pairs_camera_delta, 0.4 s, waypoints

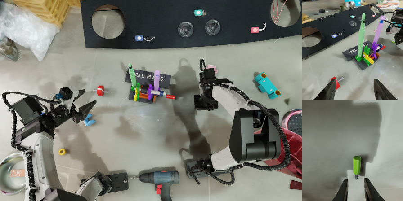R 250 34 839, 8 34 94, 100 0 -8, 26. L -237 -11 639, 65 -54 54, 72 66 -20, 60. Camera 829, 0 -31 -95

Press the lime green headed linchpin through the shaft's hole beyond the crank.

R: position x=+2 y=-1 z=+6 rotation rx=+1.2 ry=+0.3 rz=+0.3 grip=-1 | L: rotation rx=+0.0 ry=+0.1 rz=+0.0 grip=+1
